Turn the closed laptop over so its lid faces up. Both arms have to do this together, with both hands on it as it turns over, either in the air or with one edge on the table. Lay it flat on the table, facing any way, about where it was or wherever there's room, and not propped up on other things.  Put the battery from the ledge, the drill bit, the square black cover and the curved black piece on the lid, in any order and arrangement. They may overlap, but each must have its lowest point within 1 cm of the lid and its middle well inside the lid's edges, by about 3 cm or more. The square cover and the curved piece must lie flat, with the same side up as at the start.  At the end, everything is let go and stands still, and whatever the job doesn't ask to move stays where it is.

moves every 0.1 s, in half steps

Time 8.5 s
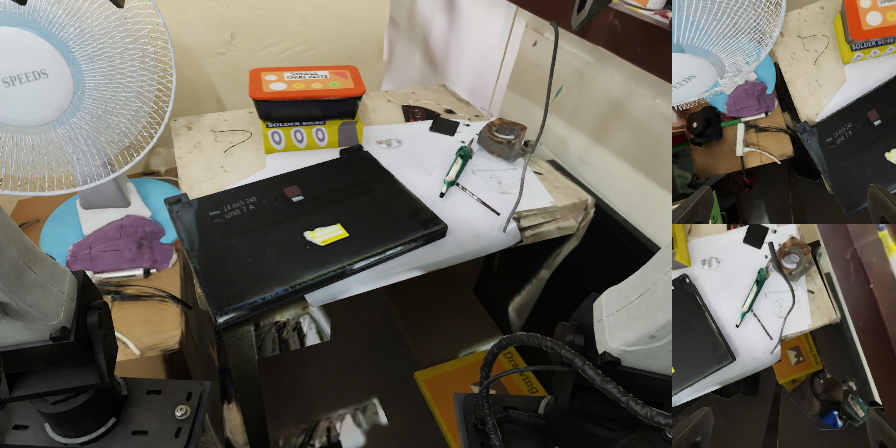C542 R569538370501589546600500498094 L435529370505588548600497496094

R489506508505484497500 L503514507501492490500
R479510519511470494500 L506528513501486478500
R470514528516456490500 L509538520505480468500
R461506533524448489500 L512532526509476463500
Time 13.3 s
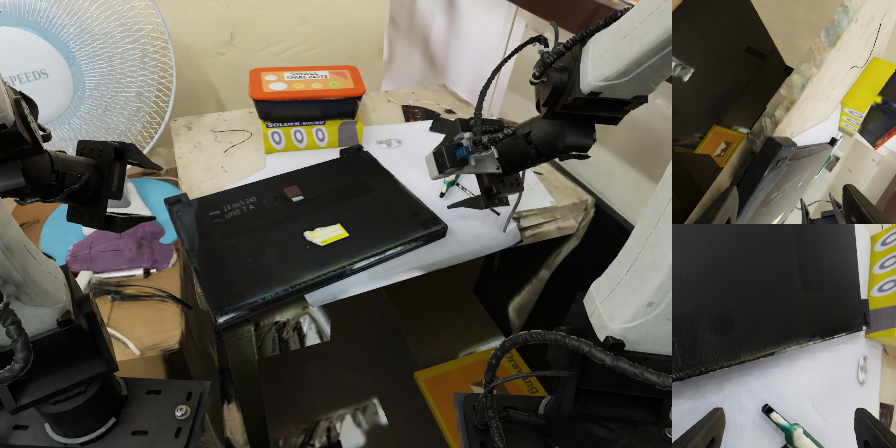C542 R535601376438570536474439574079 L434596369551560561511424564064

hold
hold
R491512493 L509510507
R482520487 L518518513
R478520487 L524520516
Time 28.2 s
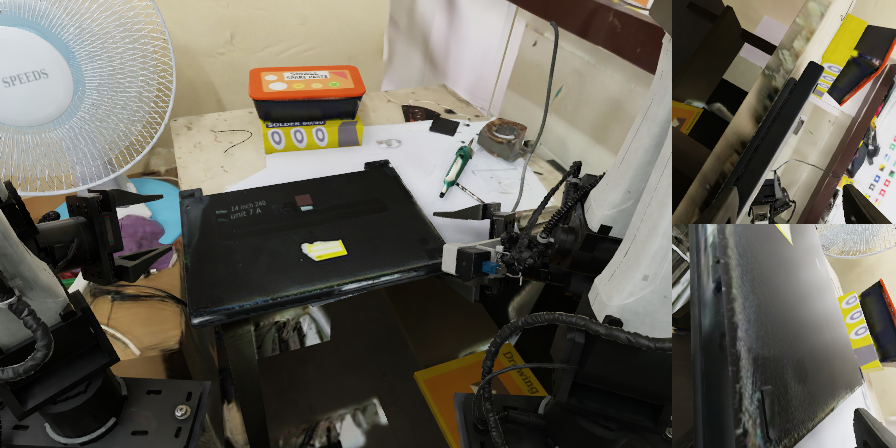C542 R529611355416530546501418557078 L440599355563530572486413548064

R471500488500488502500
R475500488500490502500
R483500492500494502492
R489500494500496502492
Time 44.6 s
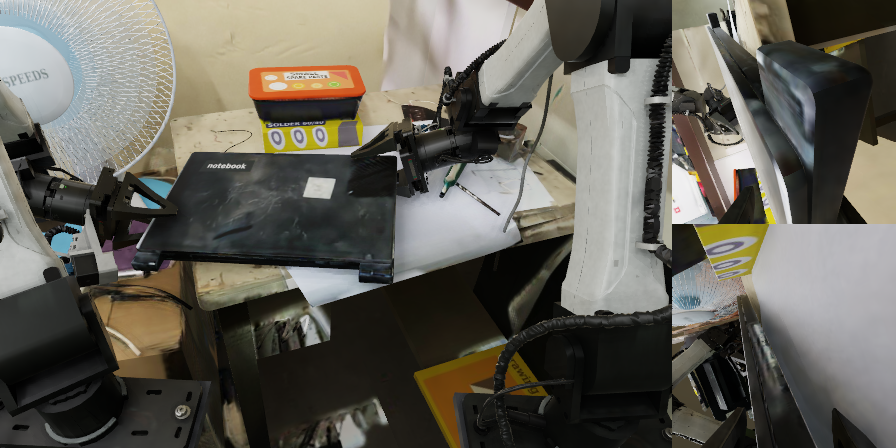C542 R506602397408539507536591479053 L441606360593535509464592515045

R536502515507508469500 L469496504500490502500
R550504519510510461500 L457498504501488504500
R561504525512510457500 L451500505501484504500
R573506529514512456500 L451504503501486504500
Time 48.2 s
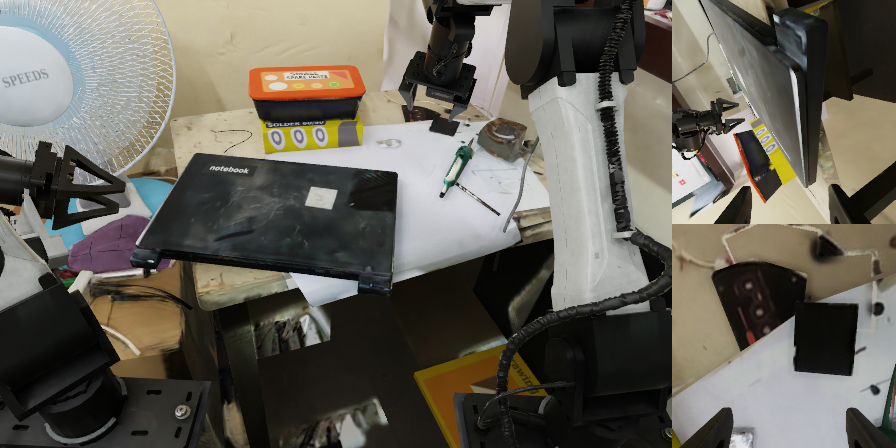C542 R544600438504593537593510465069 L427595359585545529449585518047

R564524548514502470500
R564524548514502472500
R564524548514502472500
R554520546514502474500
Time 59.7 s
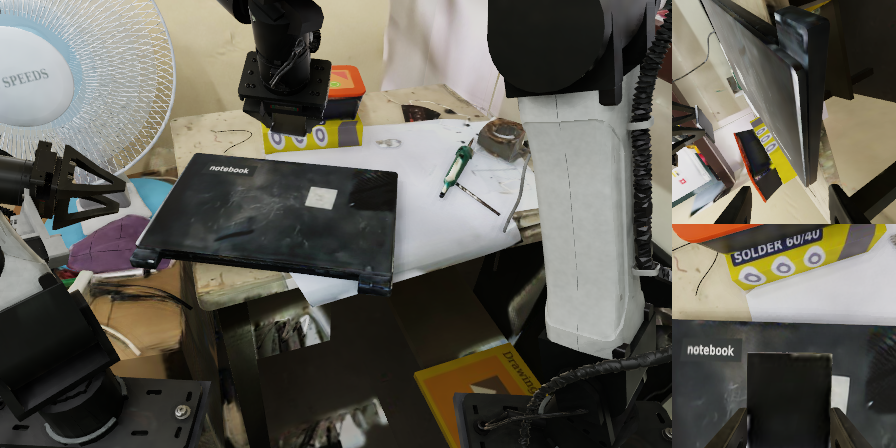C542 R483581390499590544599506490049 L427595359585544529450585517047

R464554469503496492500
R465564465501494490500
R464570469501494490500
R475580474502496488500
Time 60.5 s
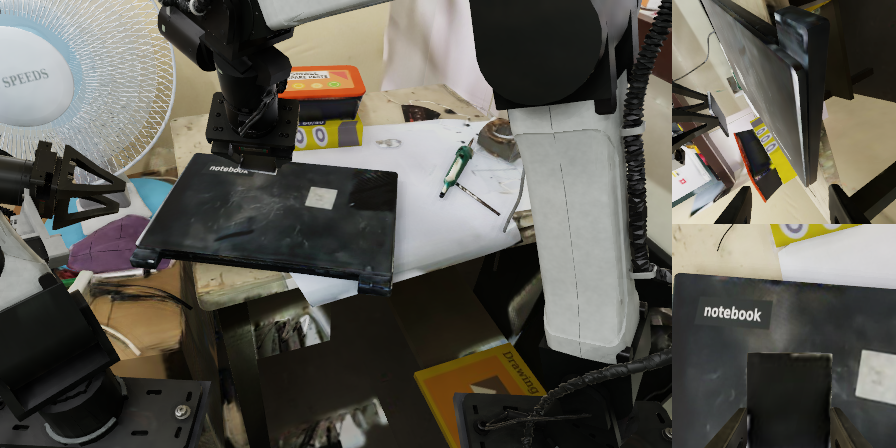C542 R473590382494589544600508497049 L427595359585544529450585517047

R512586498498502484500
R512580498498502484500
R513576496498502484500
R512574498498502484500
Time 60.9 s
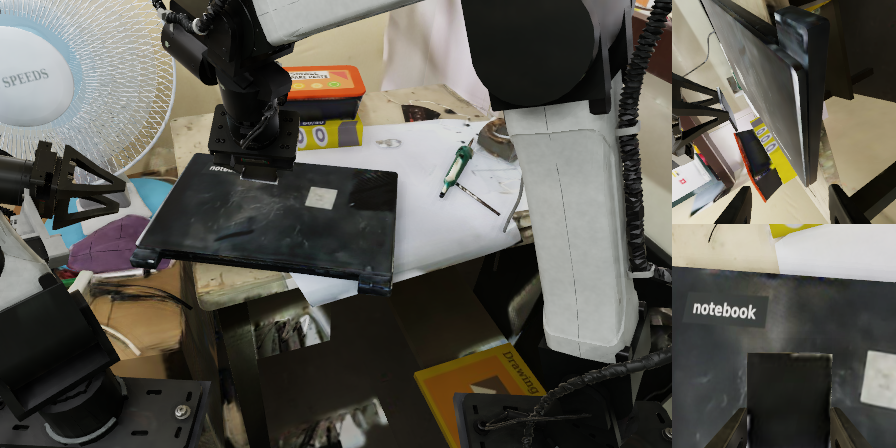C542 R473593382494590544600507497049 L427595359585544529450585517047

R513574496498502484500
R515570496499502482500
R515566496499502482500
R515562496498502484515
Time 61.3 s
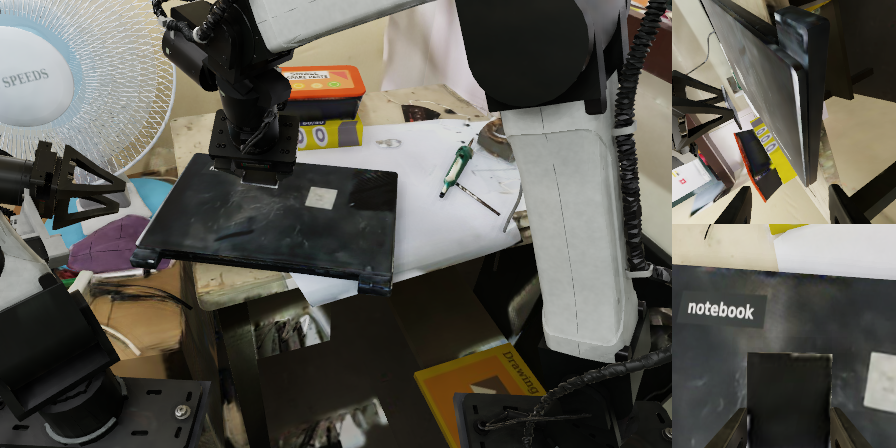C542 R473595382495589544600507497052 L427595359585544529450585517047

R513560496496502483515
R515560494496502483509
R513554494496500485500
R511534494497500490500
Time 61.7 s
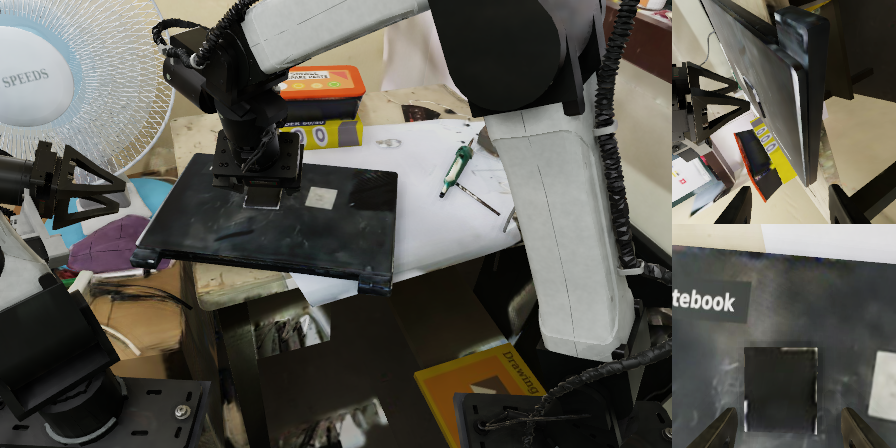C542 R475602381501590543600501497064 L427595359585544529450585517047

R504510499
R499484504
R500472502
R498452502
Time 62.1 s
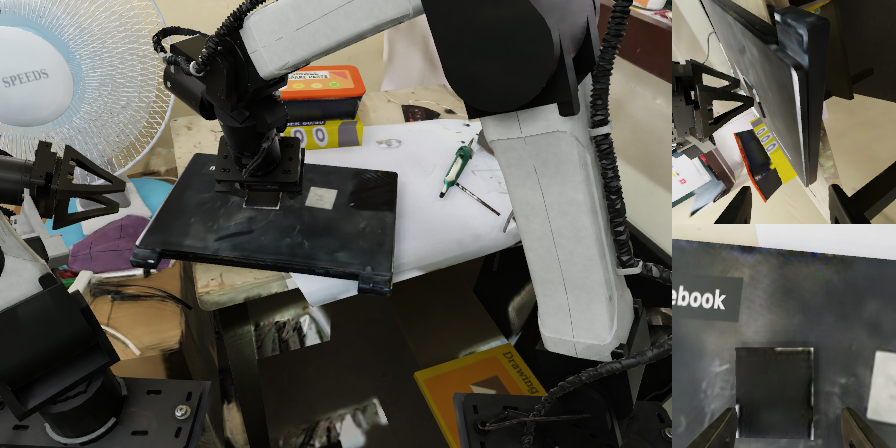C542 R475603381502590543600499497064 L427595359585544529450585517047

R498434502
R498436502
R500450498
R505464495
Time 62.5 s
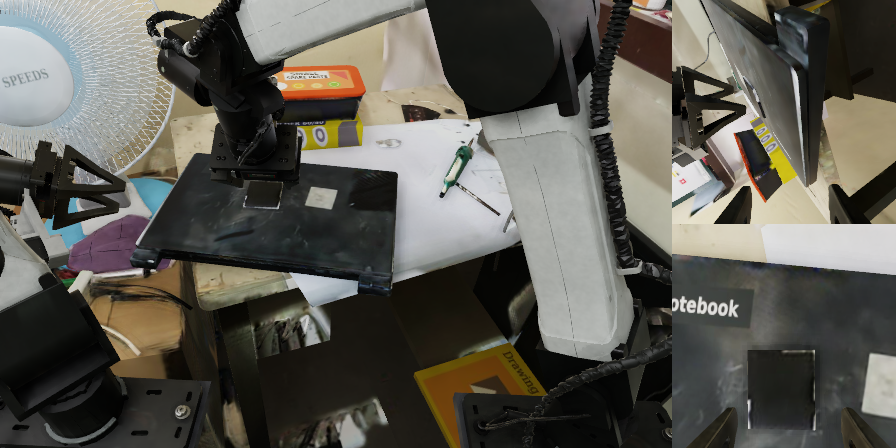C542 R474599382502590543600499497064 L427595359585544529450585517047

R505464497
R500464498
R500464500
R498466500
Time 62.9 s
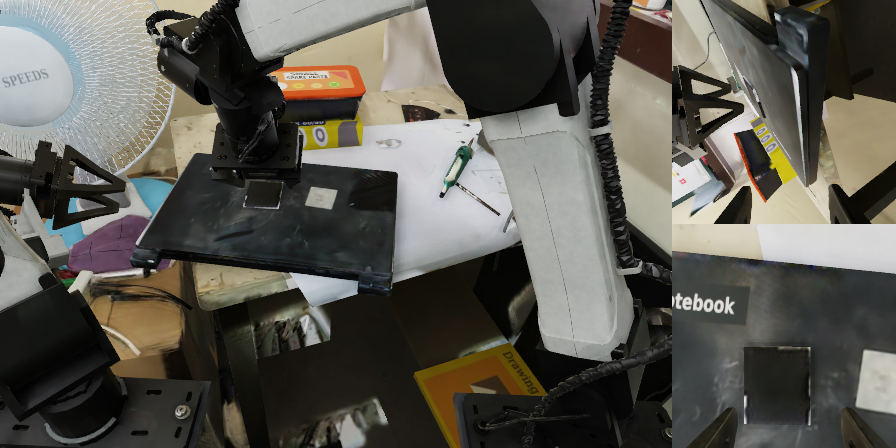C542 R475598381503590543600498497064 L427595359585544529450585518047

R498470500
R498476500
R498486500
R498496500
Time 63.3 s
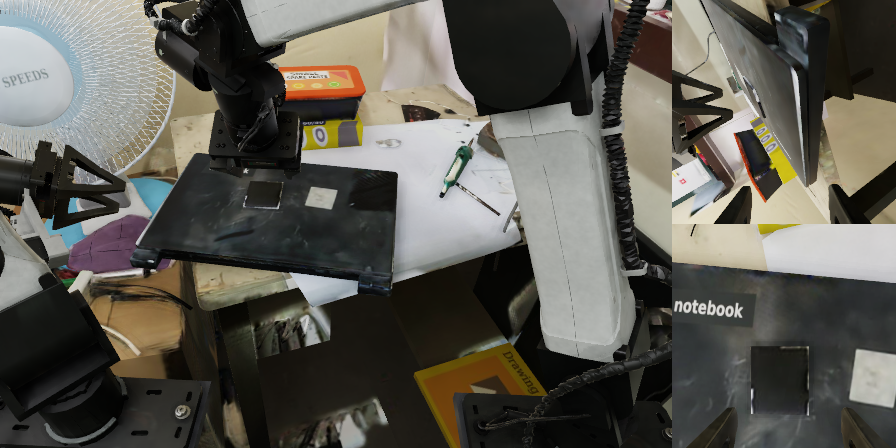C542 R475594382501590544600500497064 L427595359585544529450585518047

hold
R500504500
R500504500
R498504500
R498504500
R498504500
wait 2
R500504500
R517494521504500501500
R536484542506500499500
R552474558510498499500
R545474553510498499500
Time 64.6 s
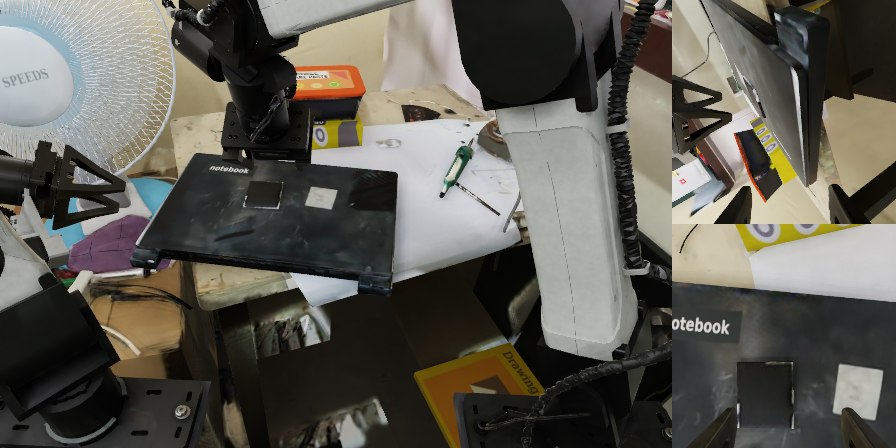C542 R479592387502589545600500495064 L427595359585544529450585518047

R545472553512498500500
R545476553512496500500
R554476560514496498500
R544482549512498498500
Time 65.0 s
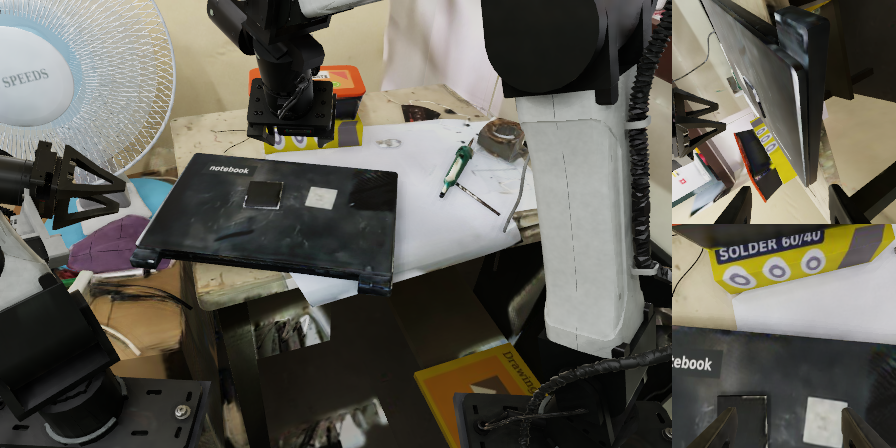C542 R486588395502587549600500495064 L427595359585544529450585518047

R549480552512500500505
R549478552512500500505
R558474561514500500500
R546478547512500500500
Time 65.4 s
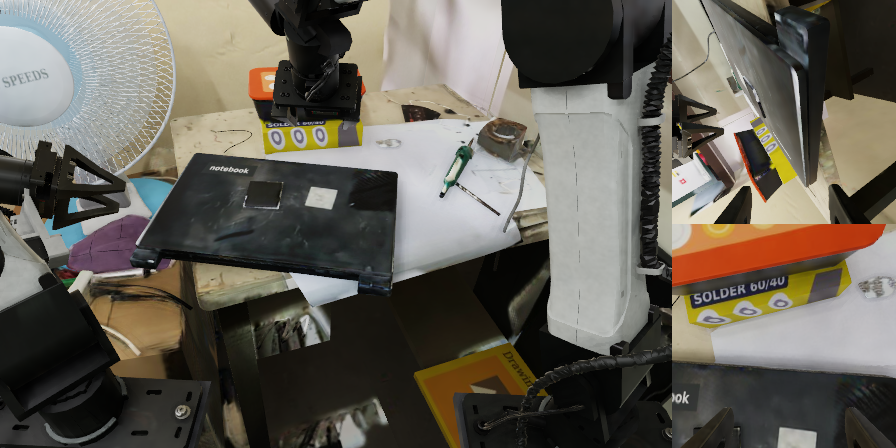C542 R495584403504585552600500493068 L427595359585544529450585518047

R547480549514500500506
R547480551514498500506
R554476560516498502500
R563474568518500503506
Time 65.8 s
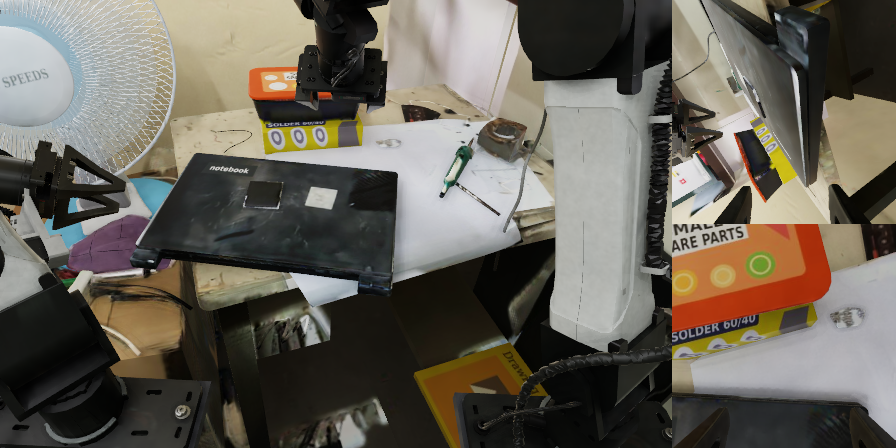C542 R503581411505583556600500490075 L427595359585544529450585518047

R565474570520500503506
R555476567520498503500
R551480566520496503506
R551482568522496503506
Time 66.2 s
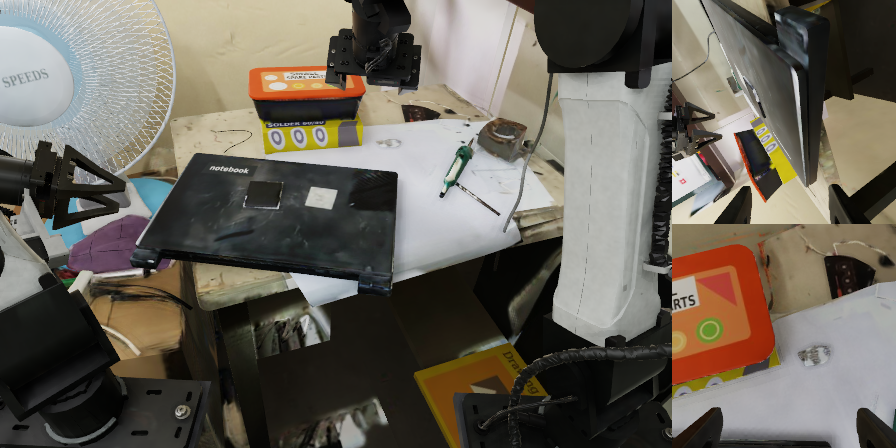C542 R514578421507578562599501487083 L427595359585544529450585518047

R553484570522498503500
R552492574524498501506
R552504576522498501506
R551514580522498499500
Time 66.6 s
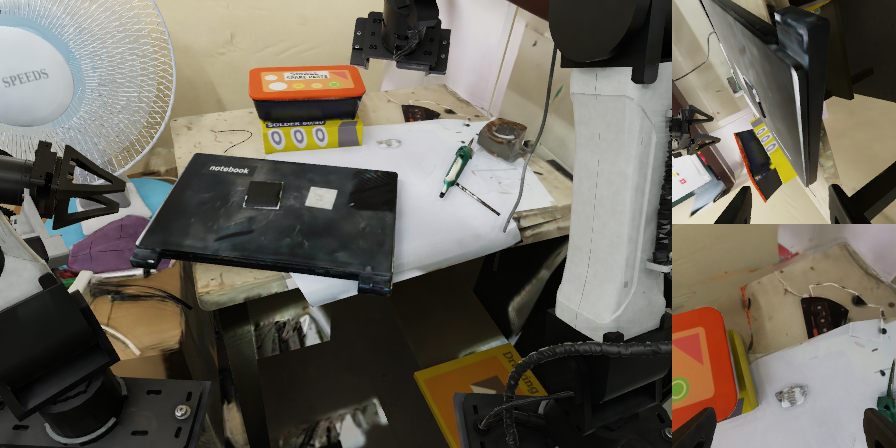C542 R525573430508572569599504485090 L427595359585544529450585518047

R549540578518500499500
R548566576515500496500
R546582573511500495500
R529570555508498497500
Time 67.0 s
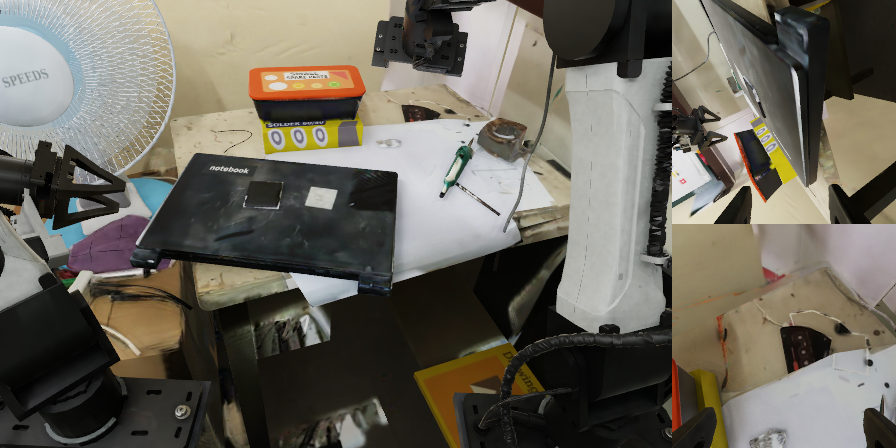C542 R534577440511567573598503482090 L427595359585544529450585518047

R525572552508498497500
R521576551510498497500
R524588556511498495500
R524584546507498495500
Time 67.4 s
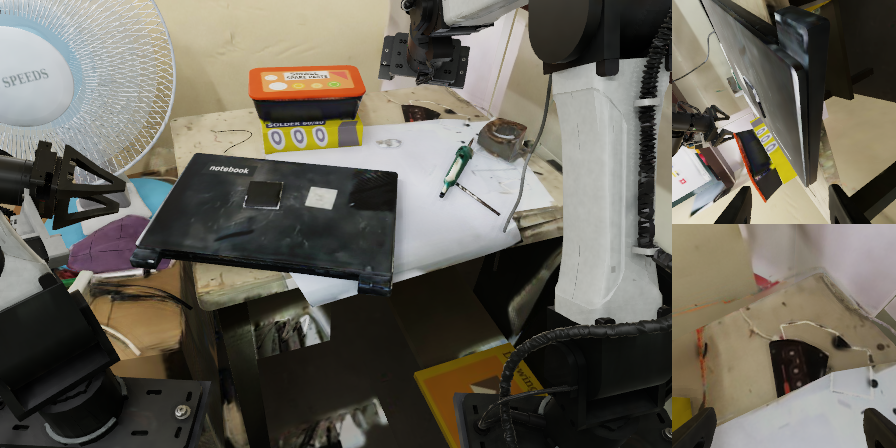C542 R538584446513564576598502481090 L427595359585544529450585518047

R519580537507498497500
R510568532507498497500
R504564531508498497500
R506566525507498497500
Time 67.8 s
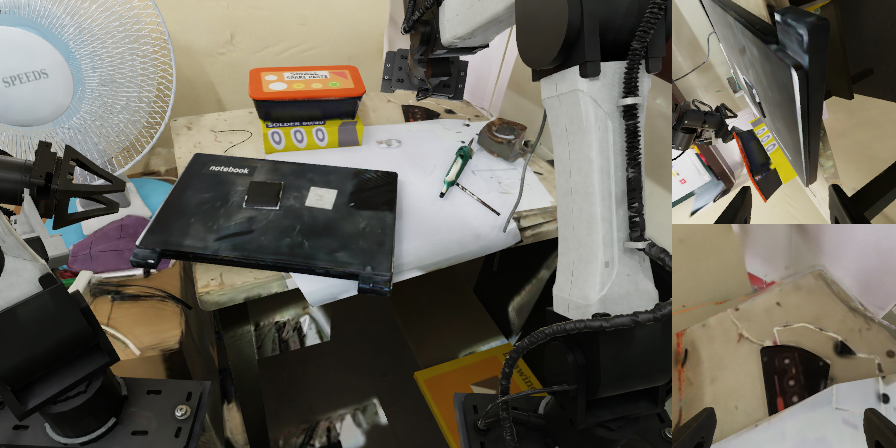C542 R539591450514563577598501481090 L427595359585544529450585518047

R509562523505500497500
R509554520505500497500
R512552518
R512548518505500497500
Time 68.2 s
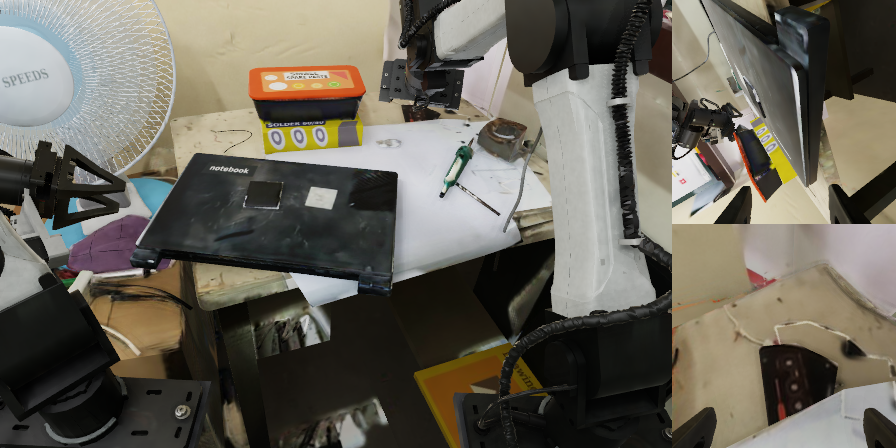C542 R539595451514562577598501481090 L427595359585544529450585518047

R514546518505500497500
R514548518505500497500
R512542516505500497500
R510536514
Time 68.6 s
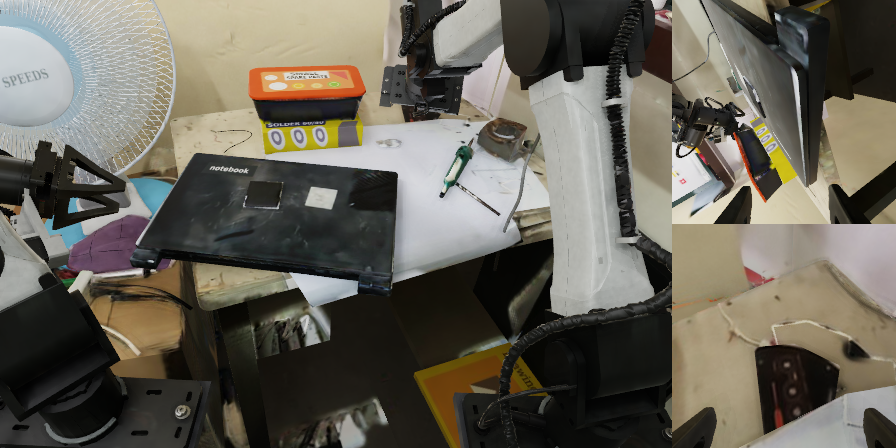C542 R540597452514562577598501481090 L427595359585544529450585518047

R508532511
R508530511
R508530511
R509528507
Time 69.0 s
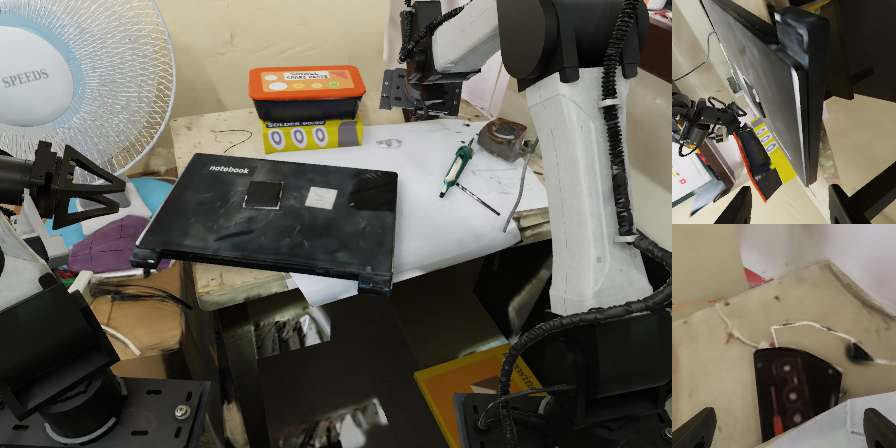C542 R540600453515561578598500482090 L427595359585544529450585518047

R508518503
R504506503
hold
hold
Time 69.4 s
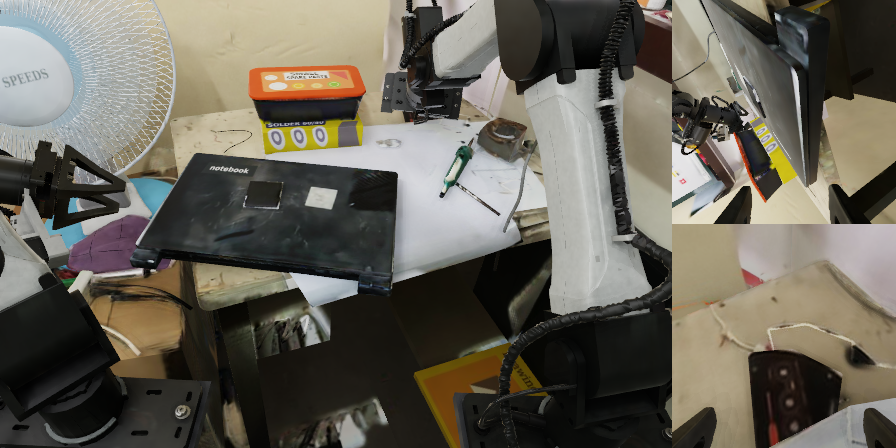C542 R541600454515559579598500481090 L427595359585544529450585518047

R499506496
R501506494
R501504496
hold
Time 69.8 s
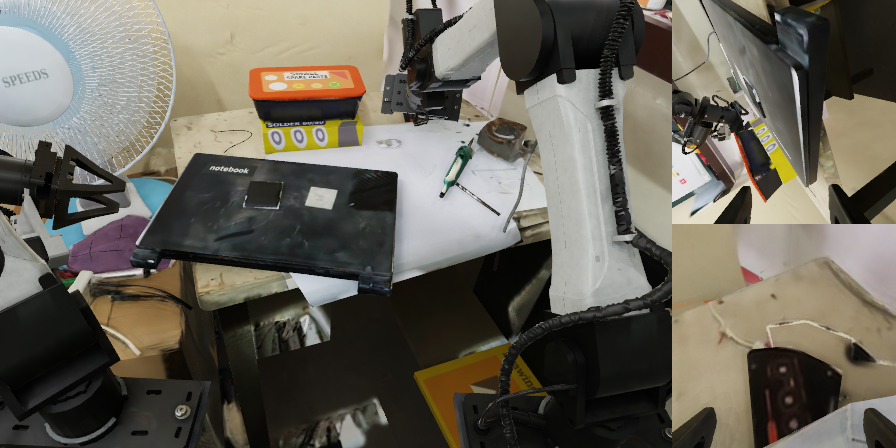C542 R541601454515560579598500481090 L427595359585544529450585518047

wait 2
R503508505
R506514511
R510520518
R511518524
R508500527
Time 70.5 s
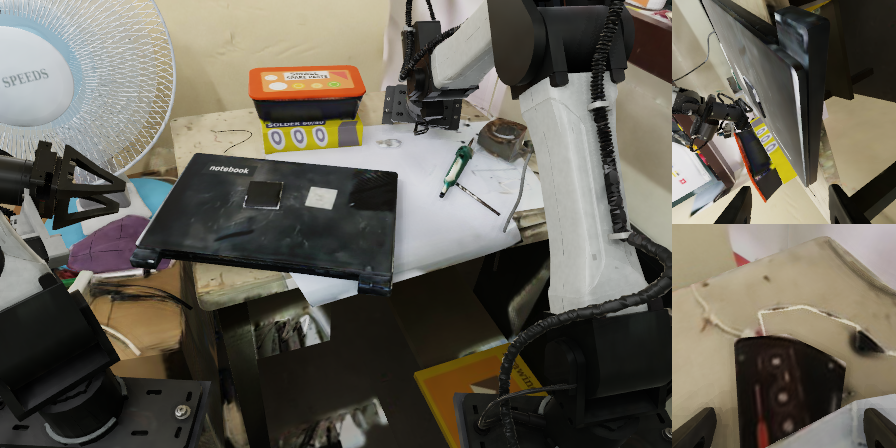C542 R542607454516562577598499481090 L427595359585544529450585518047

R504492527506500501500
R501496522
R501502522
R501502518
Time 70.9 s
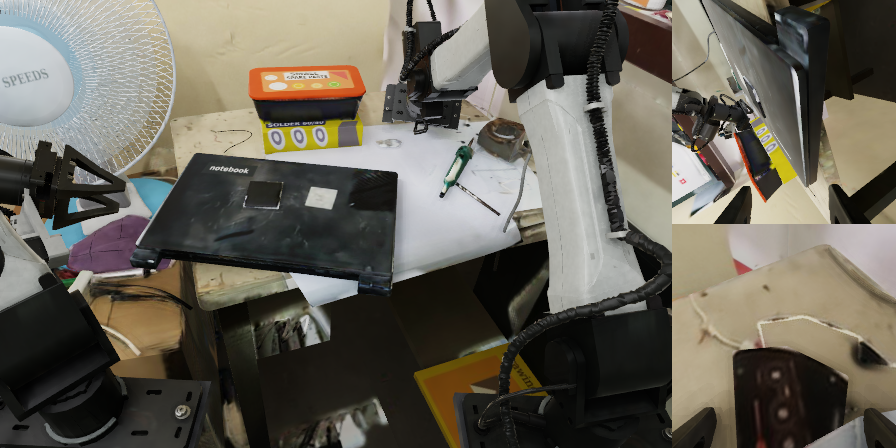C542 R542606456516560578598499481090 L427595359585544529450585518047

R502506512
R503510508
R503514508
R503516507
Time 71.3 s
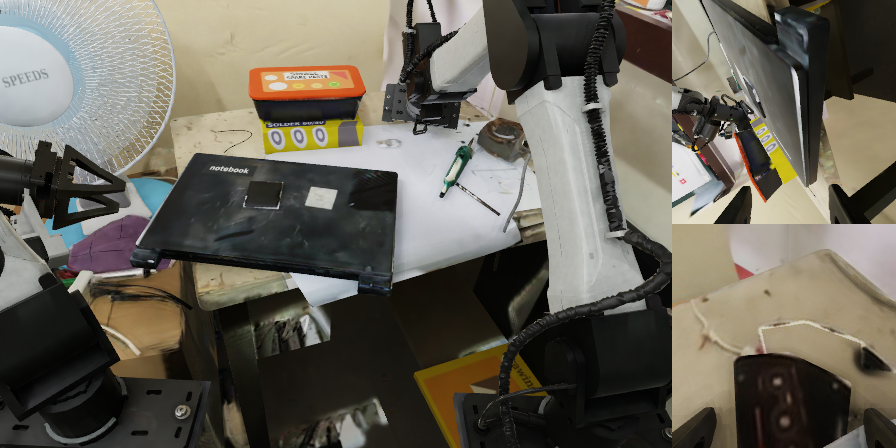C542 R542606457516559579598500481090 L427595359585544529450585518047

R503516505
R502516502
R504516503
R502516500
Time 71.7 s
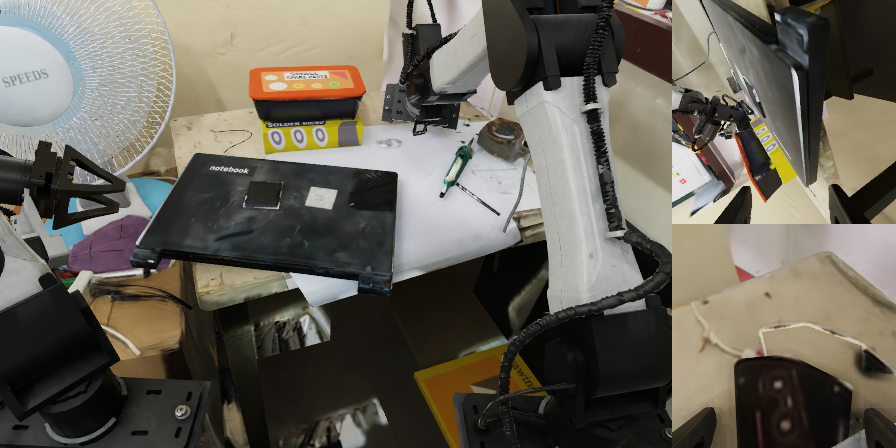C542 R542606458516558580598500481090 L427595359585544529450585518047

R502516500
R502516500
R504516501
R502516498
R501516494494500501500
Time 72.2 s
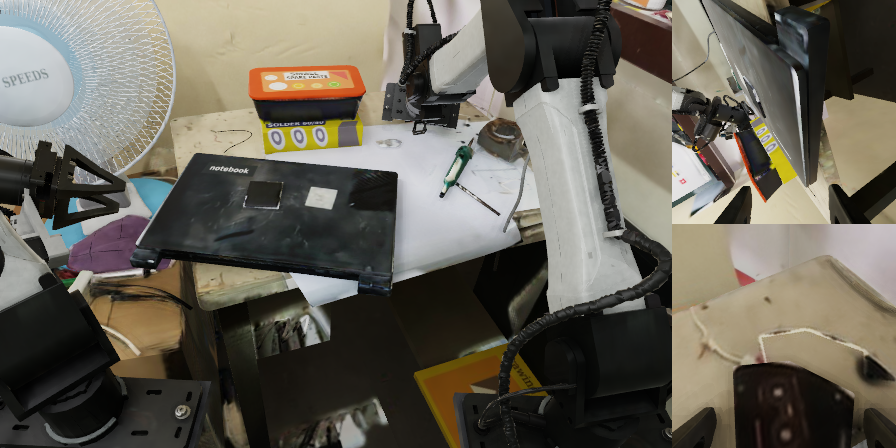C542 R542606459516557580598500481090 L427595359585544529450585518047

R501516492494498501500
R501516492494498499500
R501514492494498499500
R499514492494500499500
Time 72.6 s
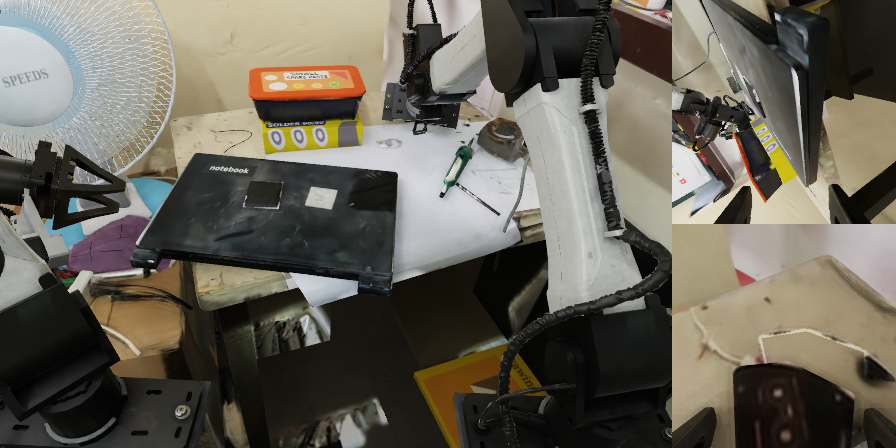C542 R542606459515557580598501481090 L427595359585544529450585518047

R499514492
R501514492494500499495
R501512492494500499495
R501512492496500499495
R501510494496500499495
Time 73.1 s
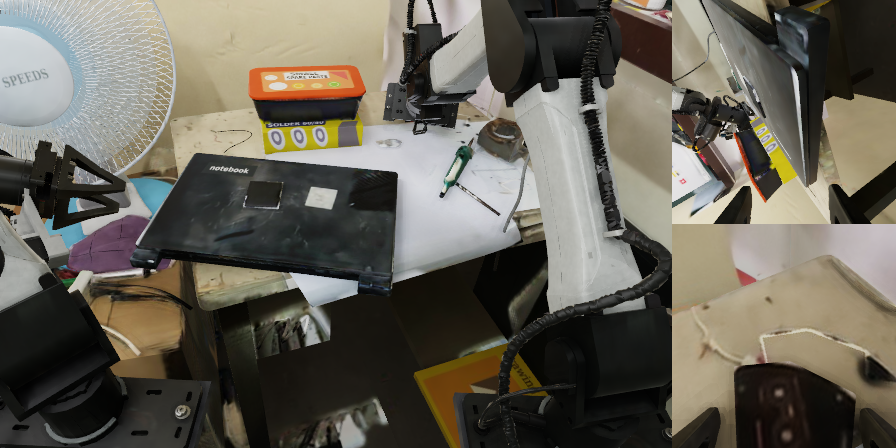C542 R542606459515558580598501481084 L427595359585544529450585518047

R501512492496500499495
R501510492496500499495
R501510494496500499495
R501510492496500499495
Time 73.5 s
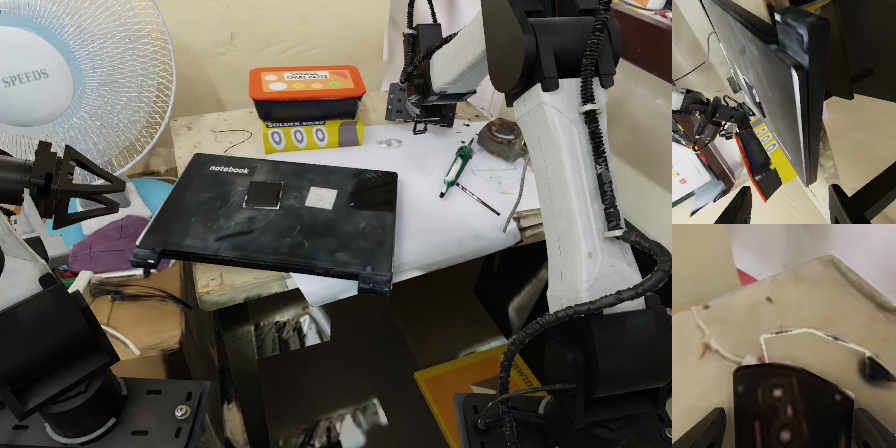C542 R542606459515558580598501481077 L427595359585544529450585518047

R501510494496500499495
R503510494496500499495
R503510494496500499495
R501510494496500499495
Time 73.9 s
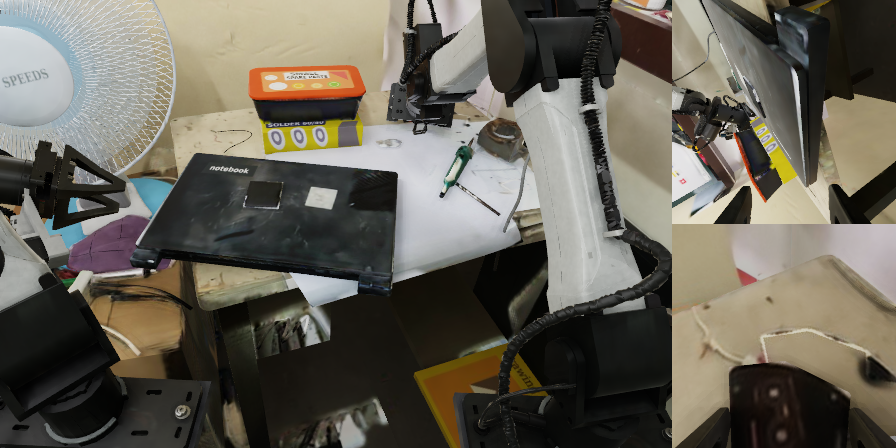C542 R542606459515558580598501481072 L427595359585544529450585518047

R501510494496500499495
R501510494496500499495
R501500494496500499508
R503488494
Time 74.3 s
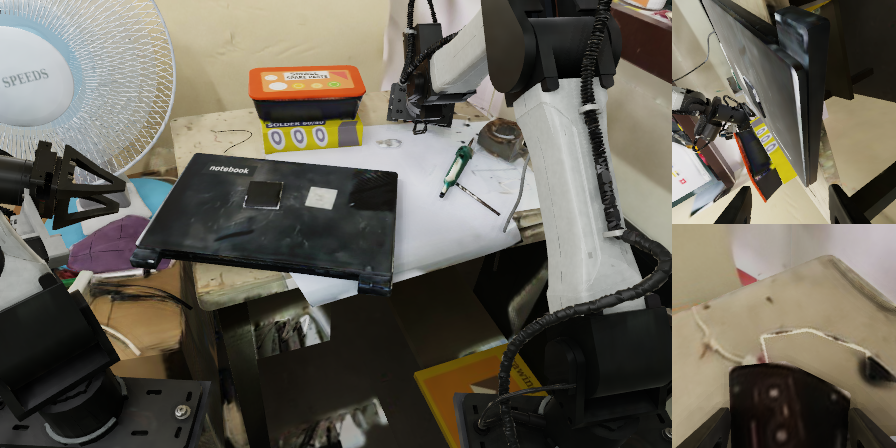C542 R542606459515558580598501481072 L427595359585544529450585518047

R501482494
R501476494
R501464494
R501450494
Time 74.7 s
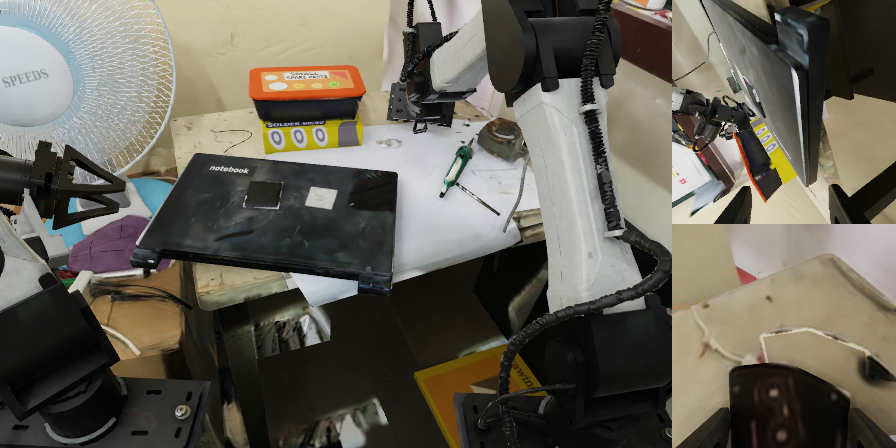C542 R542606459515559579598500481072 L427595359585544529450585518047

R503452494
R501452496
R500452500
R500452502
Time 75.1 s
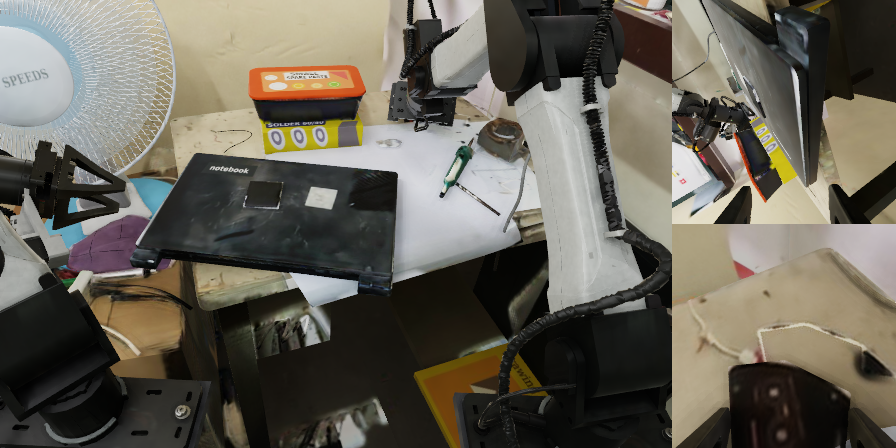C542 R543607458515561578598499481072 L427595359585544529450585518047

R500452502
R500452502
R497454504508500501500
R497454510510500501500
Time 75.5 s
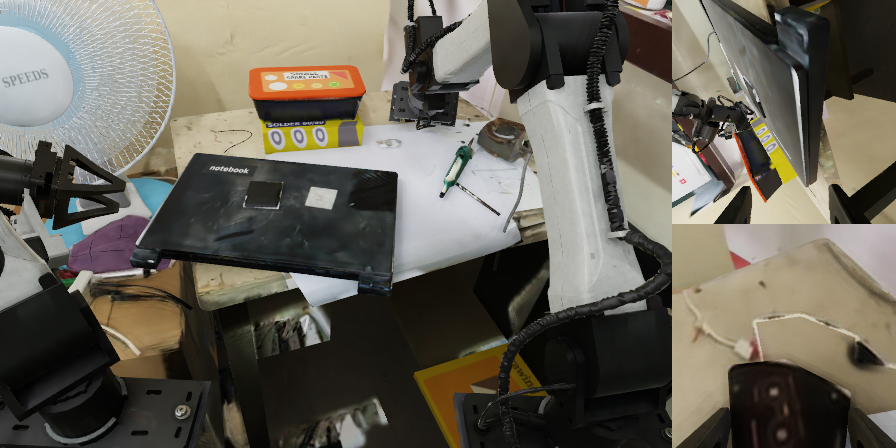C542 R543607456516564575598498481072 L427595359585544529450585518047

R496458516514500502500
R495458518514500502500
R495460520516500502508
R495460520516500502500
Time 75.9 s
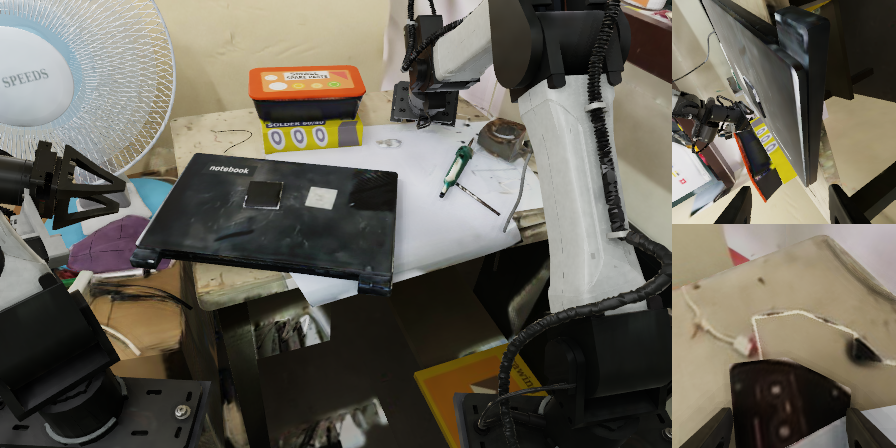C542 R543607455516565574598497481069 L427595359585544529450585518047

R495460520516500502500
R500500500500500500508
R500500500
R500506498
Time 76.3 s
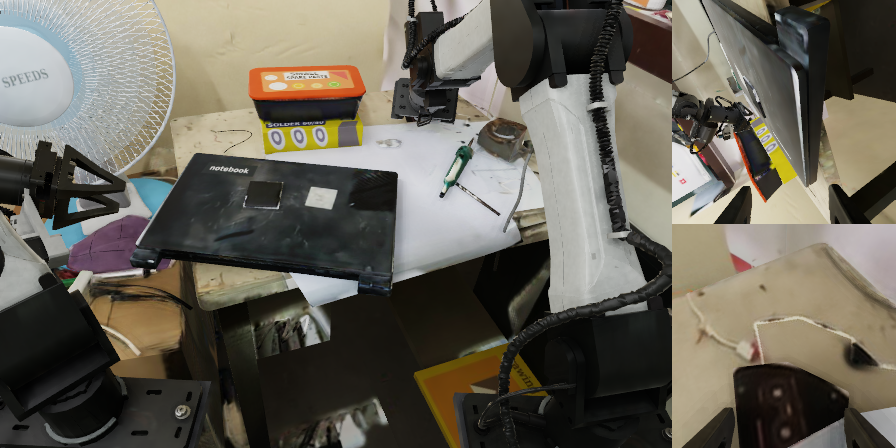C542 R543605456516564575598498481067 L427595359585544529450585518047

R500506498498500500508
R500506498
R500506498
R500506498498500500508
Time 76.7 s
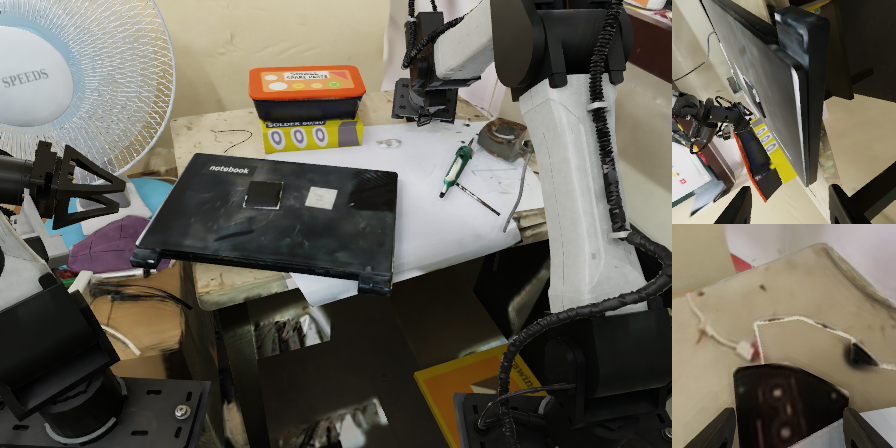C542 R543605456516564575598498481065 L427595359585544529450585518047

R500506498
R500506498
R500506500498500500508
R500504500
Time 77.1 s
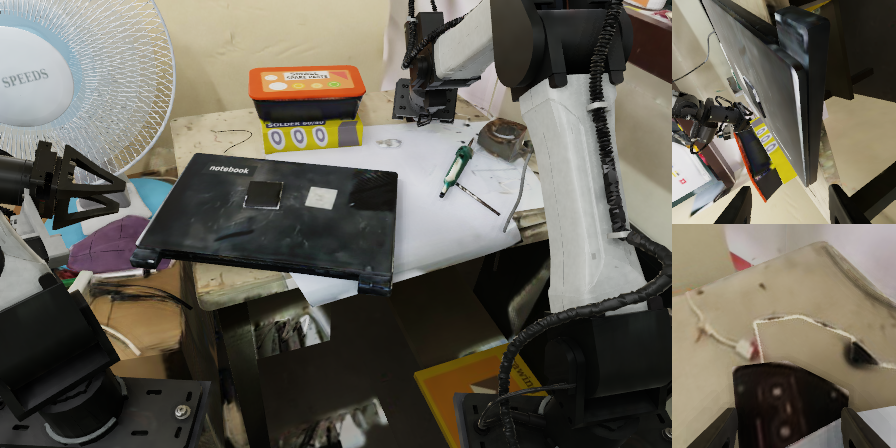C542 R543606455516564575598498481063 L427595359585544529450585518047

hold
R500502502500500500508
hold
hold
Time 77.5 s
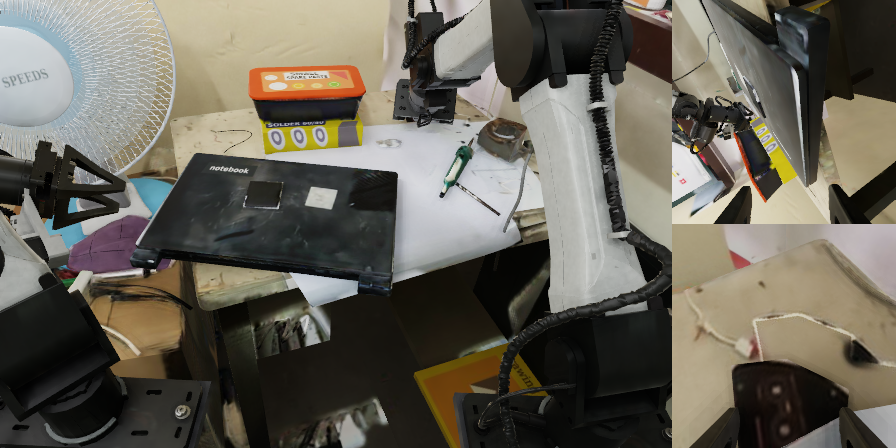C542 R543606455516565575598498481061 L427595359585544529450585518047

R500502502502500500508
hold
hold
R500502502502500500508
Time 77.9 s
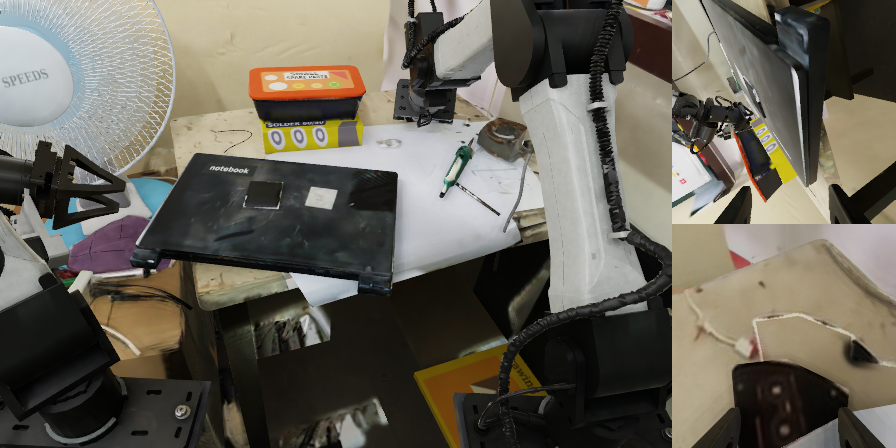C542 R543606455516565575598498481059 L427595359585544529450585518047

hold
hold
R500502502500500500508
hold
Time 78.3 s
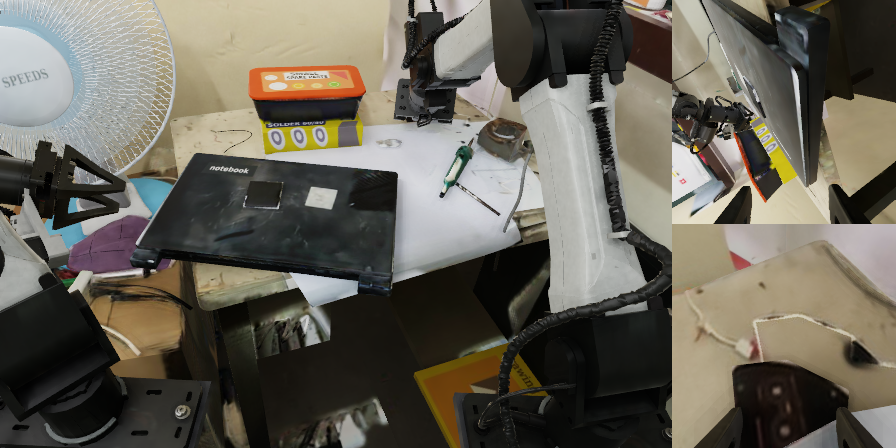C542 R543606455516565575598498481057 L427595359585544529450585518047

hold
hold
hold
R500498500493500503535
R500492500487500504535
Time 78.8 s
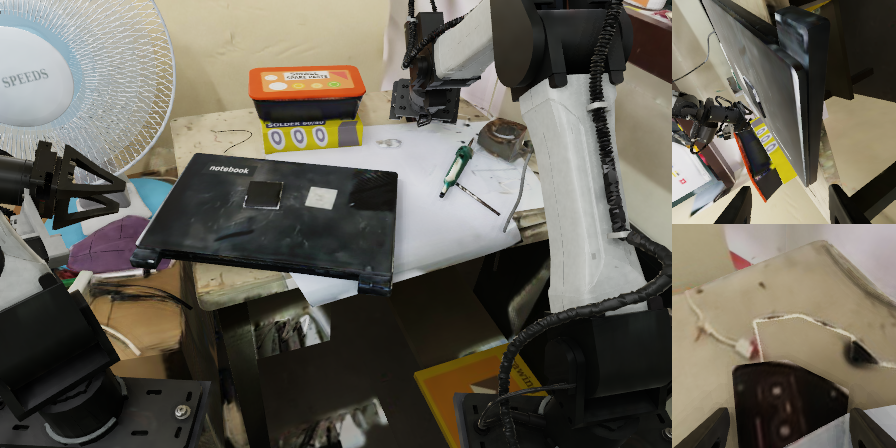C542 R543605455516565574598498481082 L427595359585544529450585518047

R500494498477500509518
R501504494468502512500
R500526486470502510500
R500558474471502508500
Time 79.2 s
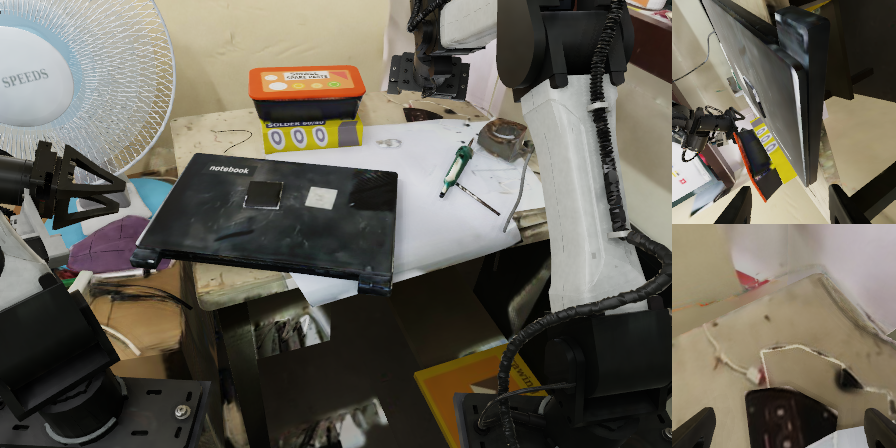C542 R544597459514567573598500481091 L427595359585544529450585518047

R499584465471502506500
R498582471477502505500
R497566477481502503500
R499556482485502504500
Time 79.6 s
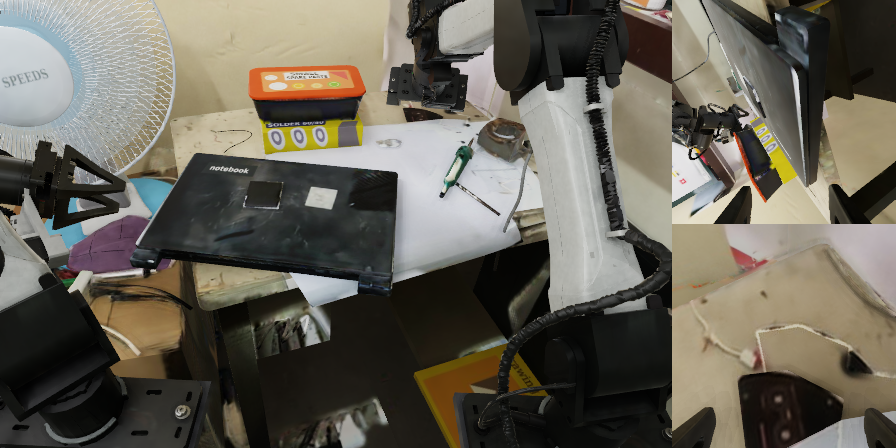C542 R543602457514571569598499482091 L427595359585544529450585518047

R499556482487502504500
R499558482485502504500
R499562482485502504500
R499560482487502504500
R499556482487502504500
